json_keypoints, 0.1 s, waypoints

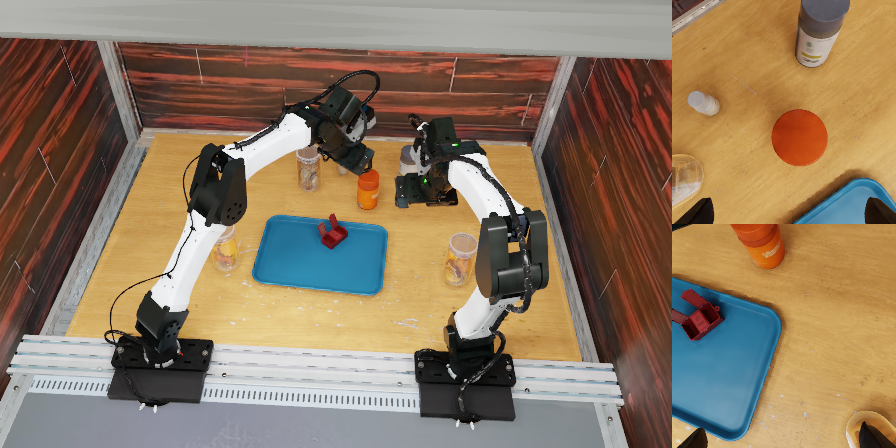R 306 -206 197, 42 25 -88, 25 -96 -15, 83. L 461 -68 174, 47 -37 -80, -62 -79 0, 82. Camera -606 -72 1093, 68 3 -73, 5 -100 1
{"right": {"points": [256.5, -235.4, 301.7, 293.3, -156.9, 204.1, 319.4, -255.0, 189.1]}, "left": {"points": [404.3, -23.5, 270.2, 429.1, -108.0, 174.1, 492.1, -28.1, 173.9]}}

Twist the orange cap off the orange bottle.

{"right": {"points": [255.2, -241.6, 310.0, 286.3, -169.7, 205.9, 317.3, -266.2, 198.2]}, "left": {"points": [403.2, -28.6, 260.4, 424.5, -111.7, 162.3, 488.7, -33.0, 162.2]}}
